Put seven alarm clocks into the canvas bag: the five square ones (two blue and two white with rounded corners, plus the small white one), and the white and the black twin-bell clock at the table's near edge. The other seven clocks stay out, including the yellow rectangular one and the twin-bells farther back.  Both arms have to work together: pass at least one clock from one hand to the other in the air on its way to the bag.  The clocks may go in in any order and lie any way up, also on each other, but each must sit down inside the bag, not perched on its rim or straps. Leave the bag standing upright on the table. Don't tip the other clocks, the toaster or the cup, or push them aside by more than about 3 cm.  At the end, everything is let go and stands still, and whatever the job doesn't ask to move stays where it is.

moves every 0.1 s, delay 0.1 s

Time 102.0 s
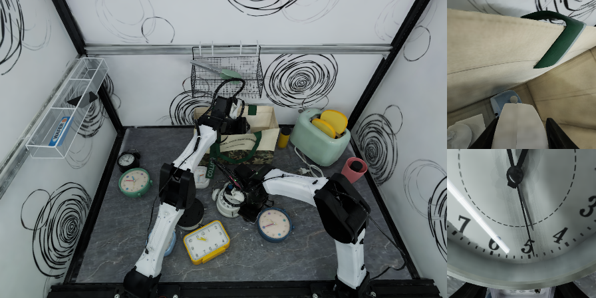C551 R528720350494600502553501585068 L524685431558562552581454465052

hold
R500500500500500500476 L502489501502501497500
R500500500500500500476 L504478501503501493500
R500500500500500499486 L504477501502501491500
R500500500500500499486 L505476500502501490500
R499495501501501500486 L502474499499500487500
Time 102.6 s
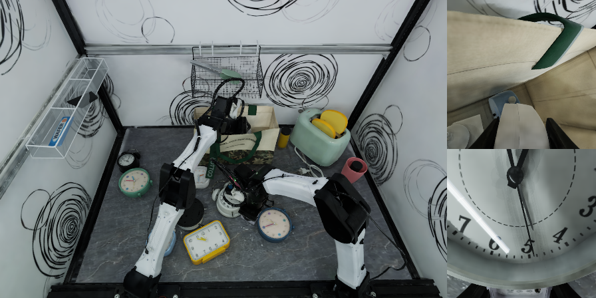C551 R528720350494600502553501585058 L525684431560561552580451465052

R499491502502501501490 L499472498497499484500
R498489494501502500490 L494469497493497481500
R497489486501502499490 L490466496490496479500
R492486480 L490463496490497477500
R489485477 L491461497491497476500
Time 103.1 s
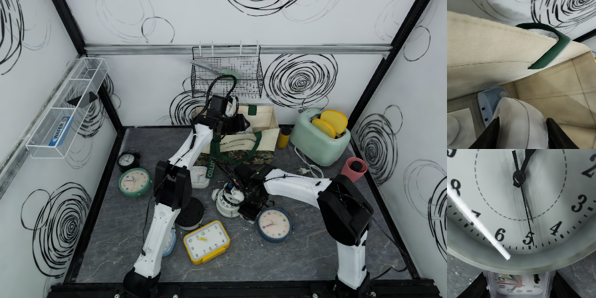C551 R526717347493600503555501584058 L523680429568555548570433476052

R493477482500500497490 L493460495491498475500
R498470489 L496460494491500474500
R500463498 L499458491488502472500
R501460503503502500490 L501456489486504470500
R501459510505508502490 L500466488477504472500
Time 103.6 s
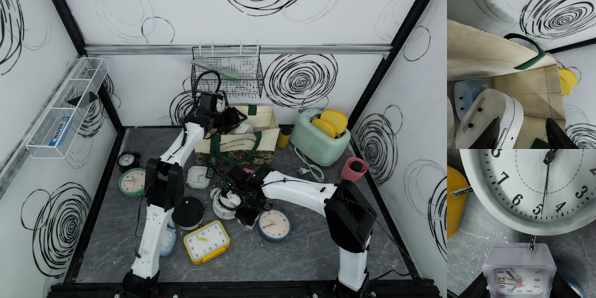C551 R524707342494600502554502584058 L521670427581540542548413491052

R502460515506514504490 L499476487470504475500
R497445532509530516490 L497473483468504478500
R490429550513544528490 L496470479468503481500
R491418570513556541490 L490476475465501485500
R490414582513561551490 L485483469460500488500
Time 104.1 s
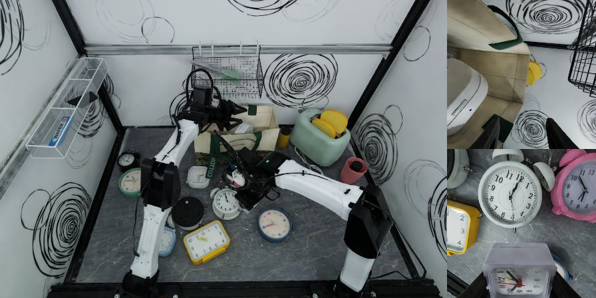C551 R523685354476595520580507560059 L521659422591529530523405522052

R493415588507560560490 L477489459461497497500
R493415592503557566490 L470497452464496505500
R494424592498551572490 L461506444476496515500
R494430592495546577490 L455514439486497523500
R496437580495537574490 L451527441497498529540
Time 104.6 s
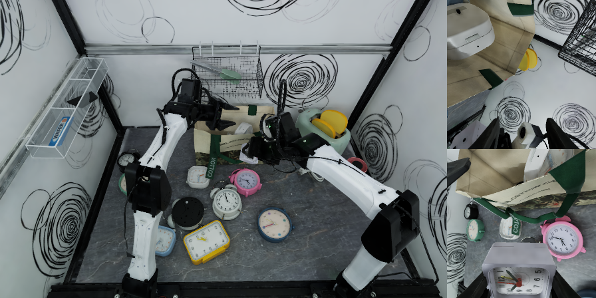C551 R526659387444562555572569495059 L510649405587541526525416548052

R497446569495529569490 L450532446506501531540
R496466551496518550490 L444545445515504536523
R496480538498511534490 L438552444521507541500
R496493523500505518490 L434559439523510544500
R496501513501502508490 L433558438525514546500
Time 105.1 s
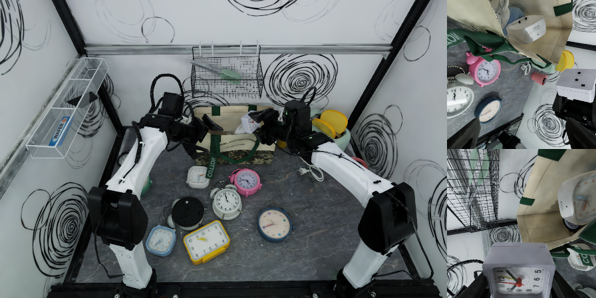C551 R526648403435532569520595474059 L490658380565567535559426531093

R495506508502500503490 L433561437523518547500
R494511506501499501490 L433563437520520548500
R494510506 L433567433513523548500
R495508507 L433570427507525549500
R496506508 L437571427499526547500
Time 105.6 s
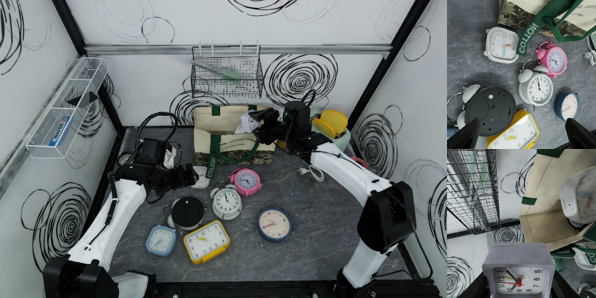C551 R526648403434532568518595473059 L466678352532583545594465498093

R496506508 L440572426493526545500
R497506507 L451572436483522536500
R498503505 L461572443475518528500
R499499502 L476557460474511517500
R500496501 L487544471477506509500
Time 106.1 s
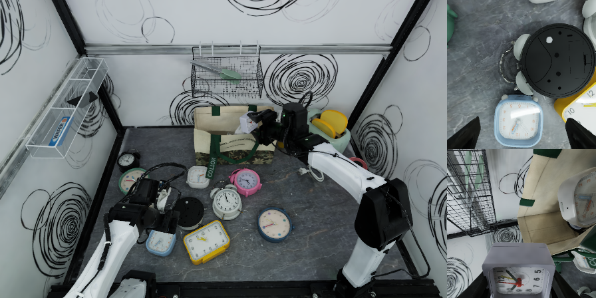C551 R525651405434531568518595474058 L451700331506595531597502475093

R500497500 L493528480483503505500
L496520482487501503500
L496516483489501502500
L496515483490500502500
L497515483490500502500
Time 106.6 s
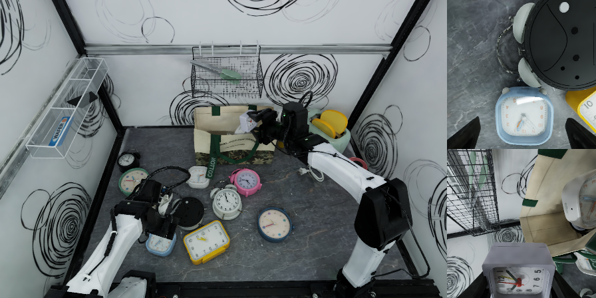C551 R525650405434530569517595475058 L450703330504597525596503473093

L497515483490500502500
L497514484491500501500
L498510487493500501500
L499505493496500501500
L499501497
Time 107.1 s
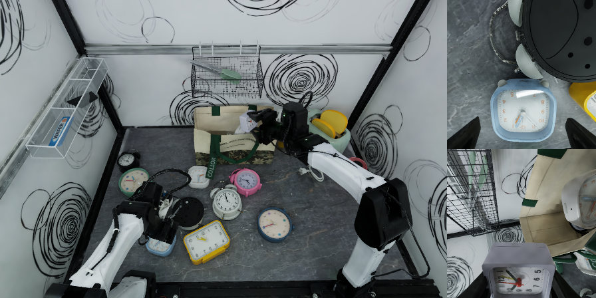C551 R525650405434530569517595475058 L449706326502598517596502473093

hold
hold
hold
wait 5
R505503502501494493490 L499500501500500500500
R509505505502488485490 L498501501498501500500
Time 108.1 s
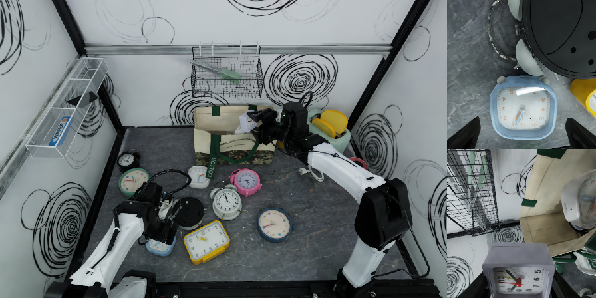C551 R525651405434531568519595475059 L449707326502599516596502473093

R510505512505481480490 L498501501
R512505521507478478490
R511510523507477480490 L500499501
R508516520505478482490 L501498501
R504517516504480486490 L501498501
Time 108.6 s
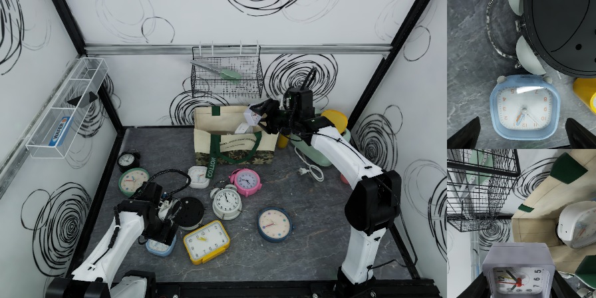C551 R530650415429541557544589490059 L448707325502599514596502472093

R502514515504481490490 L501498501
R501511513504484494490 L500498501
R501509512503487496490
R501510510502489498490
R499508510502490499490
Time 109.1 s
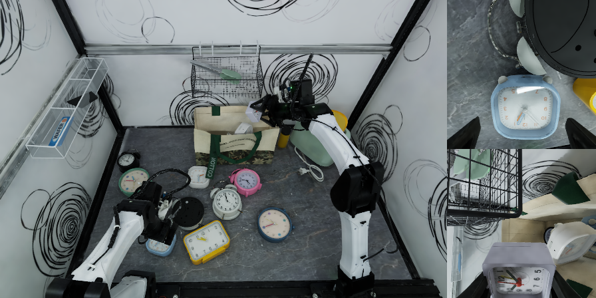C551 R531653422424544548552585504058 L448707326502599514596502472093

R499509509501491500490
R499510509501492501490
R499510508501493502490
R499510508500494502490
R497505510502494503490
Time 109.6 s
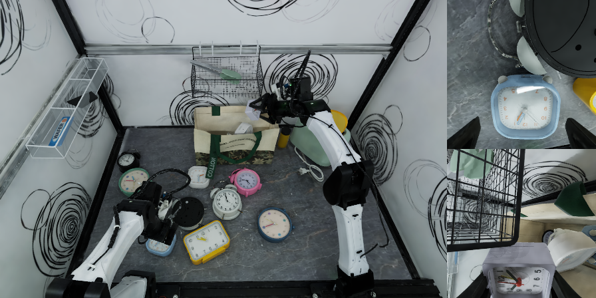C551 R531655425420543543552585511058 L448707325502599514596502472093

R496501512504494505490
R490509510503493506490
R485518509501493507490
R481524508499493508490
R478529506497494507490
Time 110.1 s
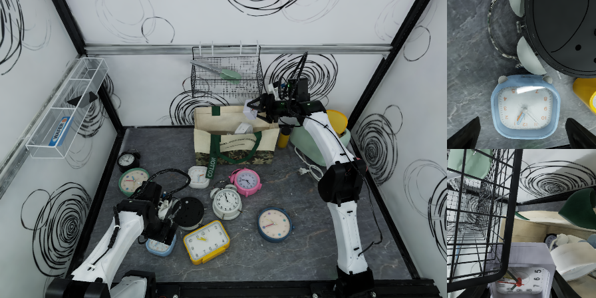C551 R528658429416537540547587517059 L448707326502599514596502472093

R477531504494497503490
R475530502493499500490
R471524501495501498490
R470517501497504496490
R471507503500506497490
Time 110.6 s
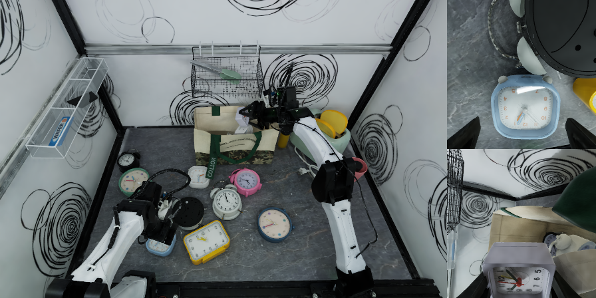C551 R520668429415539536546588514059 L448707326502599514596502472093

R472501505502508497490
R474508503500506498490
R472513499499503499490
R478510499
R487508502
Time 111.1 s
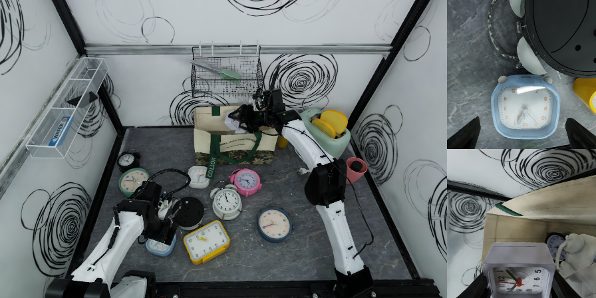C551 R509670426419544538551585510059 L448707326502599514596502472093

R495507506
R498507507
R499507507
R499507507
R499506505
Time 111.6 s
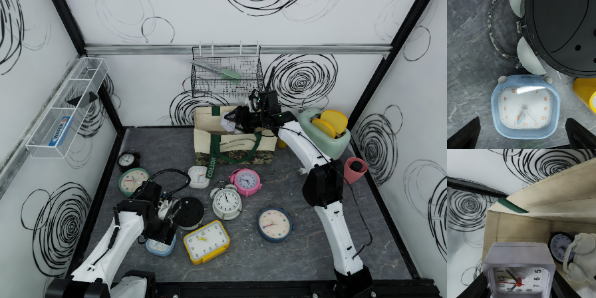C551 R508672426419544538551585510059 L448707326502599514596502472093

R499503503
hold
hold
hold
hold
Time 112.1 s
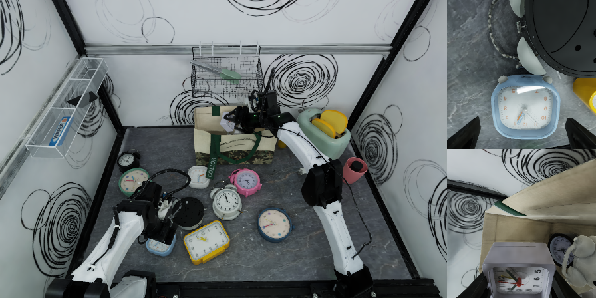C551 R507672427419543539550586510059 L448707326502599514596502472093

R497512504501503495490 L500504499498499500500
R493524509503507490490 L500507498496499501500
R487529509505508486490 L500514495491499501500
R482534505506508484490 L499520492487500502500
R483535502505506484490 L500526491485500502500
R487534501503505486490 L501529493486500501500
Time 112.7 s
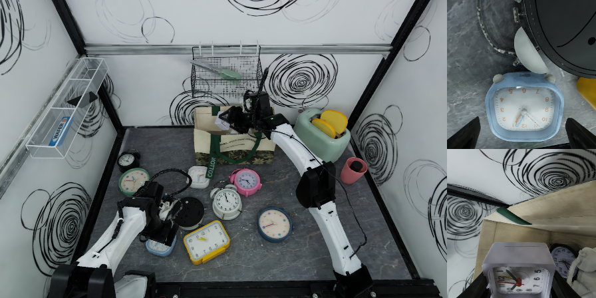C551 R500674429425546548558580515058 L448712324501600503596500472093

R496525502501503490490 L503524500496500499500
R505513502500503494490 L505519506505500498500
R508498501501502497490 L502515501505500500500
R507493499501500498490 L499512494500500501500
R506493497 L498509493
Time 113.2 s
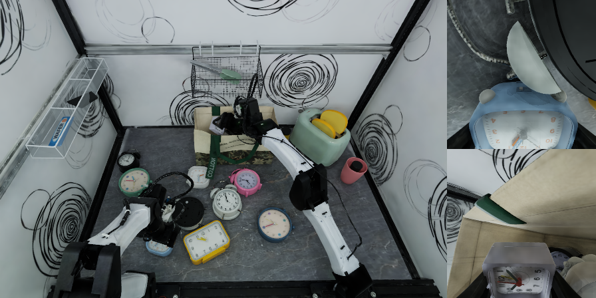C551 R497680430429549551563576515059 L449717325501600502596499472093

R506493496 L498508492497499501500
R506493496 L499508491497500501500
R506493496 L499508491496500501500
R506493496 L499508491496500501500
R506493496 L499507491496500501500
R506493496 L499507492497500501500
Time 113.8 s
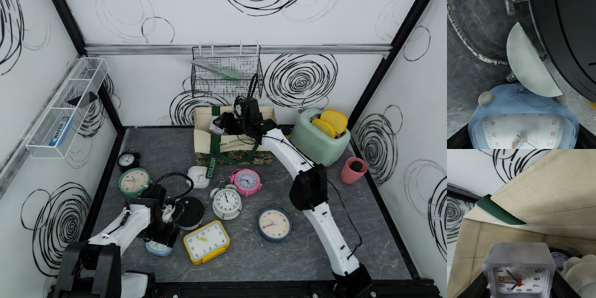C551 R497680429429549551563576515059 L449718324501600501596499472093

R505493497 L499505495
R504493498 L500502498
R502494498 L500501500
R499494498
R498494498
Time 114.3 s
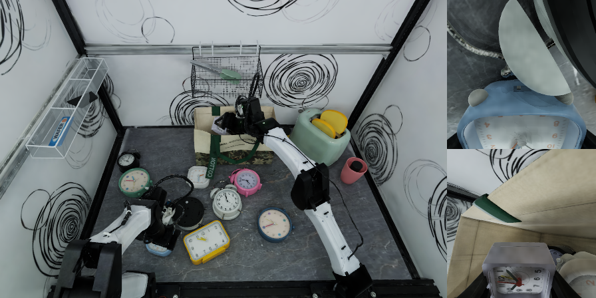C551 R499680429430551551565575514059 L448719323501600500596499472093

R498494499
R498494500
R498494500
R497495500
R498495501
R498495501
R499496502
R499496501
R499496501
R499496501
R499497501
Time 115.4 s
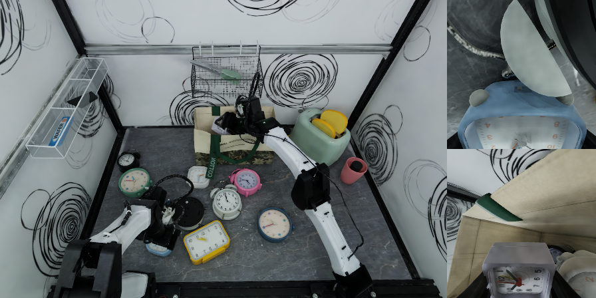C551 R499679429430551551565575514059 L448720323501600500596499472093

R500497501
R500498501
hold
hold
hold
R501500500499500501514 L499497498499500500482
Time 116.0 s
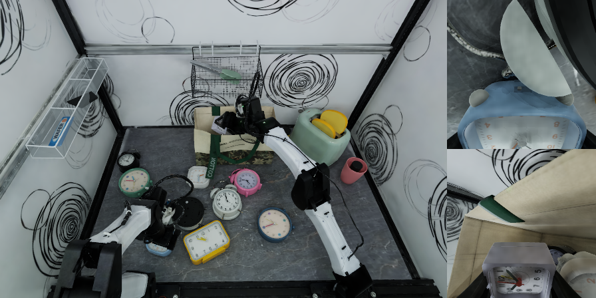C551 R499679429430550551564575515059 L448720323501600500596499472093

R502500500499499502510 L499495497497499500482
R504499501498499503507 L498487490495499500486
R506499501498499504500 L497479485494499500486
R508503501496499504500 L498463482495498500486
R509507501495499503500 L500450483498498499490
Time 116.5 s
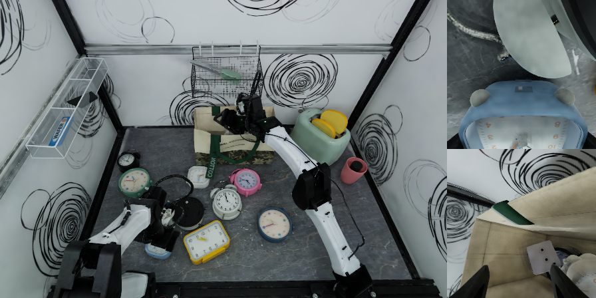C551 R499675429428547551561577516068 L448716319500600494596498472090

R510505501495498505500 L508444494499490498490
R510503500495498506500 L514445501497481496490
R512501499494497508500 L530444520497468492490
R514498499494497510500 L544442535498458488490
R516498499494496511500 L556446550499452485490
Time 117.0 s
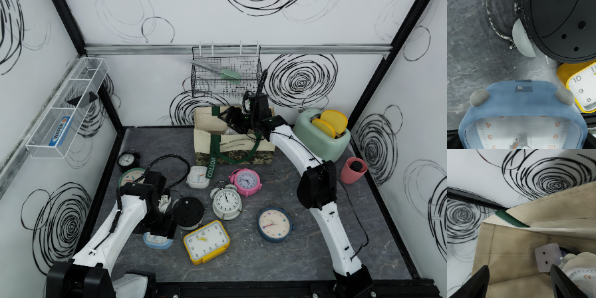C551 R503672430424542549555583513068 L455695326505600498600495494090

R518498499494496511500 L562451557498448483490
R519496499495495511500 L563459559495447482490
R520496498496495511500 L564462560493447481490
R520496498498495511500 L562465559492449481490
R519496498499495511500 L561465558491452481490
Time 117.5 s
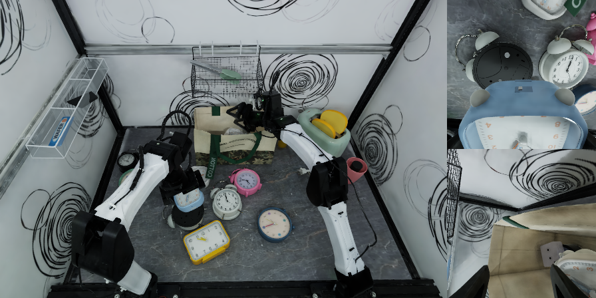C551 R512668431418534547543590511068 L479680352523597505584477550090

R518495498501496511500 L553470550492460483490
R517495498502496510500 L545474543492467485490
R517495498504496510500 L531480529494477489490
R517492499506496510500 L521484520496485492490
R517490498510497508500 L510488509499492494490
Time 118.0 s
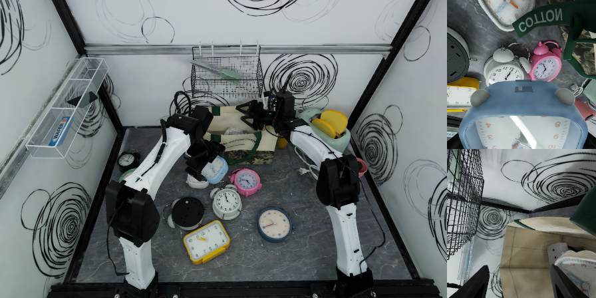C551 R520663431414520546531594516068 L495672370534593511555471578090

R517487498513498506500 L504489504501496496490
R516484497514500502500 L501488503502498496490
R515481497515503499500 L500486503504499496490
R508486492511503495500 L501486503504500496490
R501493488508502493500 L502486503504500496490
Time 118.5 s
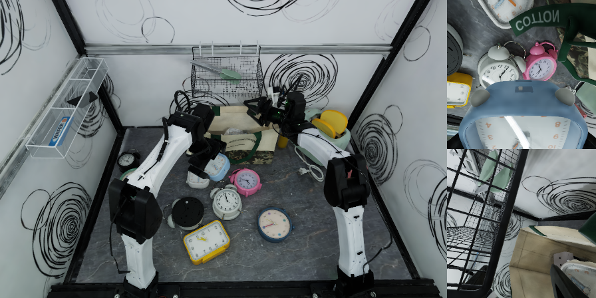C551 R525655430413509549526592530068 L495672371535593511553471580090

R500498485506503492500 L502487502504500497490
R501503484504504491500 L502487502504500497490
R501505481503506491500 L501487502504500497490
R501503479504507492500 L501487503504500497490
R503507472502510493500 L501487502504500497490
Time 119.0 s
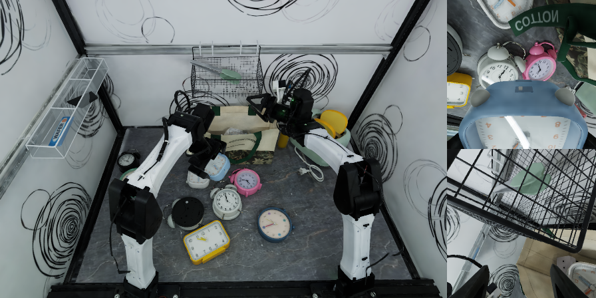C551 R527644422417507555534585540068 L495672371535593511553471580090

R506510468501512493500 L501487501504500497490
R507516452498516494500 L501488501503500497490
R507519438497520495500 L500491501
R504525426494523500500 L500496501
R502526424493525504500
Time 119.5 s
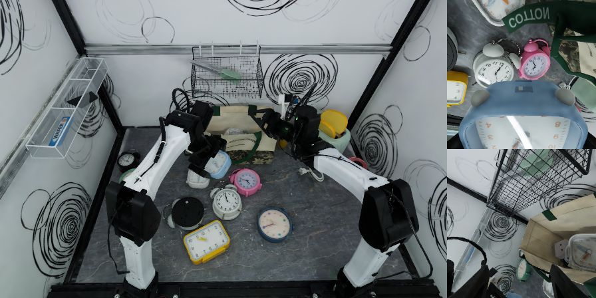C551 R528644396427512567544584533068 L496669371538591514552466579090

R495532428492525510500 L499501501
R490539433490526514500 L499501501
R479551448490521512500
R472559461489518508500
R472549486492513505500
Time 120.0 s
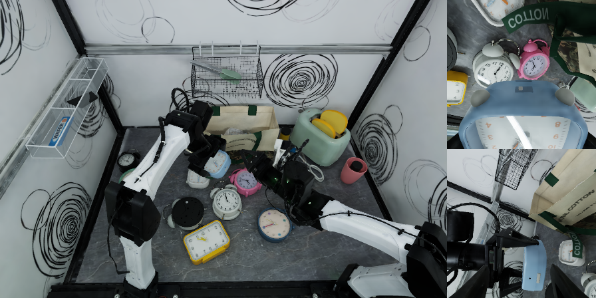C551 R516653362437508577536591520068 L496668371538591514552466579090

R472540502494509502500
R483529513496506500500
R490518515498504499500 L500502500
R495510512499503499500 L500502500
R496512508499502498500 L500502500
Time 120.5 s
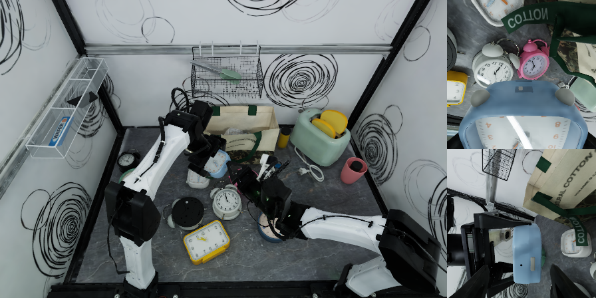C551 R509658362441507580532593516068 L496668371538591514552466579090

R497519507497502496500 L500502500
R497523506497502494500 L500502500
R497524506496501494500 L500502500
R497524506496501494500
R498521504497501495500 L500502500
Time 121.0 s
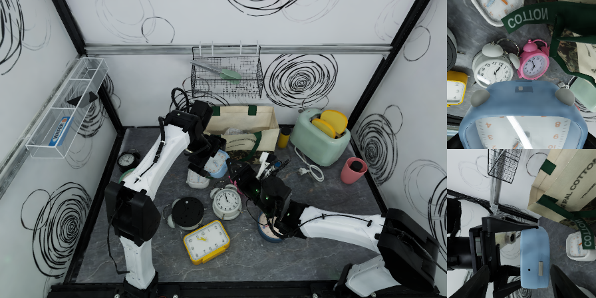C551 R508660363441507581533593516068 L496668371538591514552466579090

R500514503498501496500
R501507502
R502504501
R501504501
R501503500
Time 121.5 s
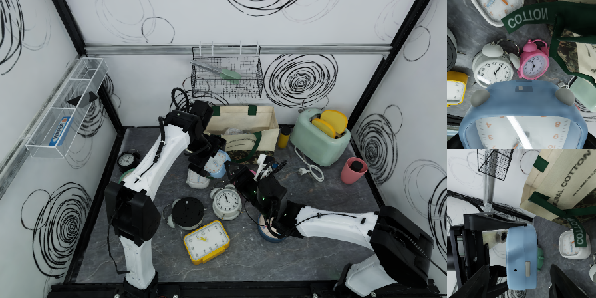C551 R508663364442510581535593514068 L496668371538591514552466579090

R501502500
hold
hold
hold
hold
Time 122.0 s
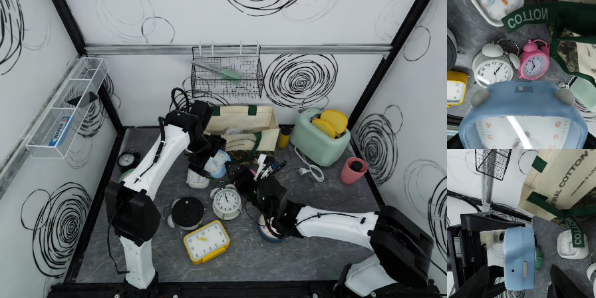C551 R508663364442511581536592514068 L496668371538591514552466579090

R497499504
R494497509502499501500
R490496513
R488494515503499502500
R486490514503498503500
R487489514504498503500
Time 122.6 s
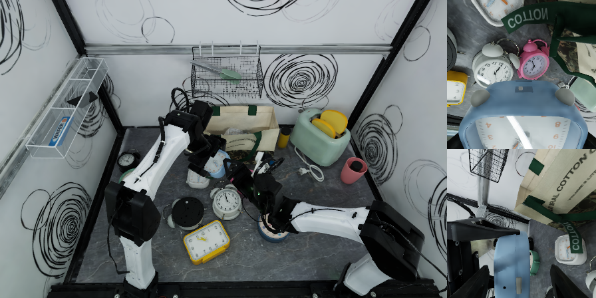C551 R506665369444512582538592513068 L496668371538591514552466579090

R488492513502498502500
R490497510
R492497505
R494497501
R494494499501497501500
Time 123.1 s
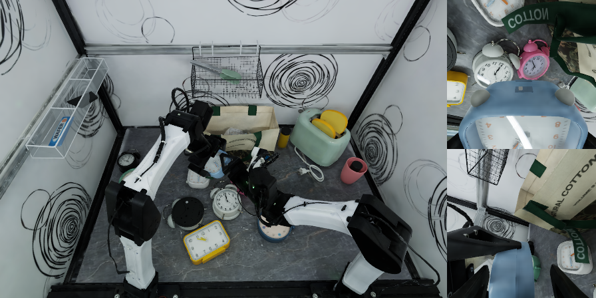C551 R504665373445512583539591513068 L496669371538591514552466579090

R495493499501498502500
R495494499501498502500
R495495499
R496496499
R496497499
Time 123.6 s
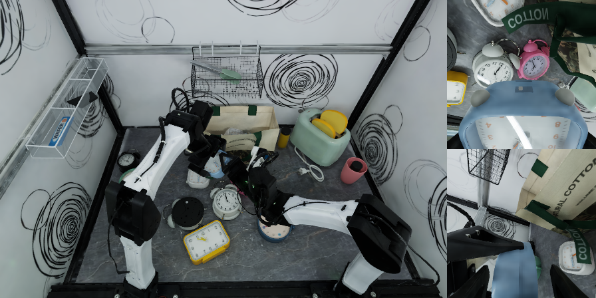C551 R503664374444510582538592514068 L496669371538591514552466579090

R497499499
hold
hold
R499498499
R500498499
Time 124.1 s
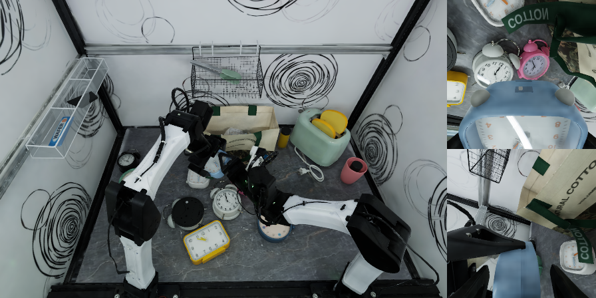C551 R503664373443510582537592514068 L496669371538591514552466579090

hold
hold
R500499500500500500460
R500500500500500500460
R501500500500500500476
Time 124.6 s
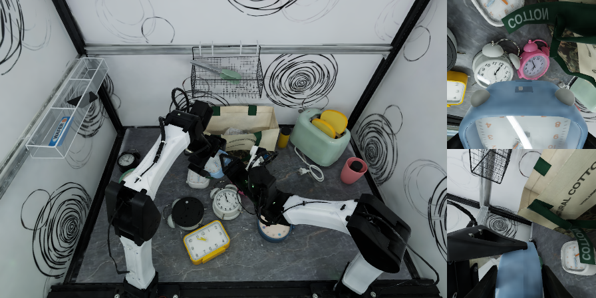C551 R503664374443510582537592514038 L496669371538591514552466579090

R500499500500500500487
R500499500500500500487
R500499499500499500487
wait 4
R499496499501499501490 L497500498499500501514
R499492499502500502490 L495500496497500501505
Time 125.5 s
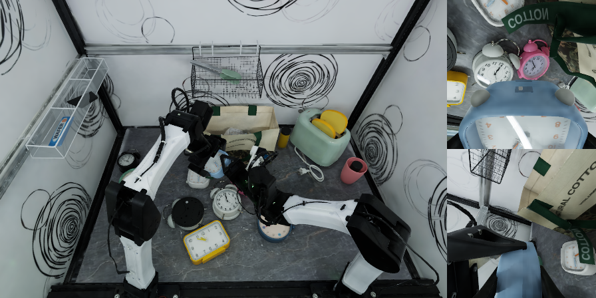C551 R503664374443510582537592514038 L496669371538591514552466579090

R499492499 L491490491497501501500
R501493500 L487480488497501501500
R502485500502500504490 L478469486500503500500
R504478499502500506490 L469465483502504500500
R505480502497497506490 L456469483507507499500
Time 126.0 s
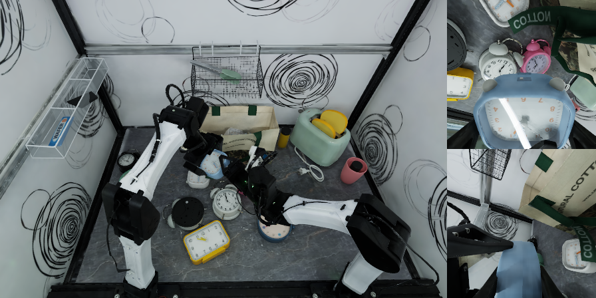C551 R501664372440510579536592516038 L491664370538592512552468579093

R509481505492496507490 L448468483514509499500
R521481522483494509490 L451475486520519501500
R530482534475493511490 L462485491524529503500
R539479547472494512490 L477501504529546508500
R543477550471494512490 L485512513534558512500
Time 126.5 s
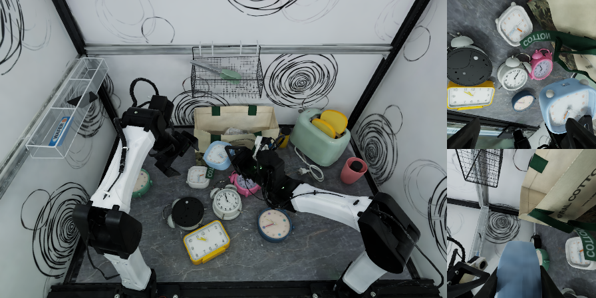C551 R511658385436519575527596499038 L472659365539590519566458562093

R537479545475495510490 L492522522537566514500
R530487542478496507490 L495528526538570515500
R518502530482497503490 L500528528540573516500
R511509522486499501490 L504529530540574516500
R504512510491499500490 L510532531540576516500
